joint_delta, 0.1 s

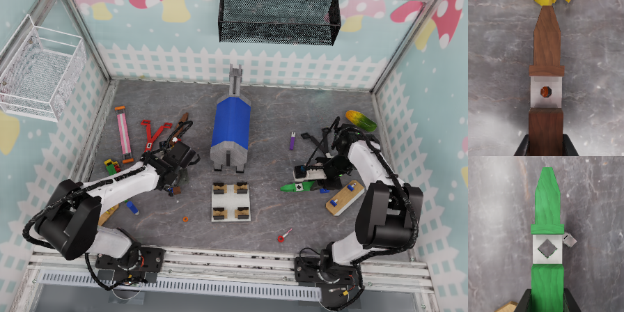R joints -3 90 62 -66 -21 -103, 250 -257 88, -6 36 -93, 99 17 0, 24. L joints -32 81 43 -35 -18 -47, 261 203 53, 39 12 -91, 31 -95 1, 24. Camera -145 -12 944, 49 2 -87, 6 -100 1

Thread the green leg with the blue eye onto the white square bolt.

R500500500500500500476 L493513475525488496477
